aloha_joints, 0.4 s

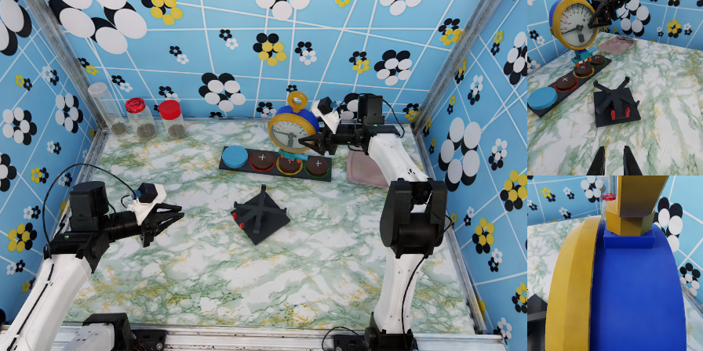R joints 2 123 103 -25 -61 -41, 523 -143 196, 32 88 -35, 94 -34 -1, 57. L joints 3 55 38 -21 59 34, 254 172 215, 44 -84 -33, -89 -46 0, 15. Camera -93 -31 884, 56 1 -83, 2 -100 1
[0.047, 0.961, 0.657, -0.360, 1.031, 0.600, 0.16, 0.032, 2.149, 1.805, -0.444, -1.070, -0.719, 0.62]

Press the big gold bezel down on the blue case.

[0.047, 0.961, 0.657, -0.360, 1.031, 0.600, 0.16, 0.039, 2.181, 1.786, -0.399, -1.040, -0.735, 0.18]
